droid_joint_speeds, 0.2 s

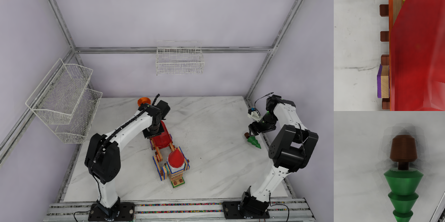R joints -23 110 94 -70 -1 -39, 351 -449 117, 6 -1 -100, 28 -96 2, 73. L joints -33 105 92 -69 -12 -54, 332 129 142, 22 11 -97, 36 -93 -2, 28. Camera -127 62 878, 65 -1 -76, -2 -100 0

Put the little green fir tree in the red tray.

[-0.05, 0.06, -0.03, 0.05, 0.02, -0.03, 0.22, 0.00, 0.00, 0.00, 0.00, 0.00, 0.00, 0.70]
